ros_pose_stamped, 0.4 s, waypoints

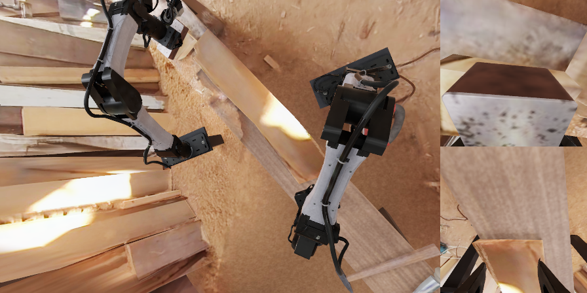R -269 -104 96, 1 -2 -100, -5 100 -2, 54. L 383 179 49, -2 2 -100, -83 -56 1, 62. Camera -65 -190 898, 3 38 -93, -35 -86 -36
right_pose: {position: {x: -0.2689, y: -0.1043, z: 0.0963}, orientation: {x: -0.023, y: 1.000, z: -0.009, w: 0.006}}
right_gripper: {position: 0.0544}
left_pose: {position: {x: 0.3830, y: 0.1791, z: 0.0489}, orientation: {x: -0.883, y: 0.470, z: 0.015, w: 0.002}}
left_gripper: {position: 0.0616}

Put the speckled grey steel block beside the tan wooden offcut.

right_pose: {position: {x: -0.2657, y: -0.1048, z: 0.1005}, orientation: {x: -0.014, y: 1.000, z: -0.015, w: 0.002}}
right_gripper: {position: 0.0546}
left_pose: {position: {x: 0.3816, y: 0.1786, z: 0.0424}, orientation: {x: -0.883, y: 0.469, z: 0.019, w: 0.001}}
left_gripper: {position: 0.0916}
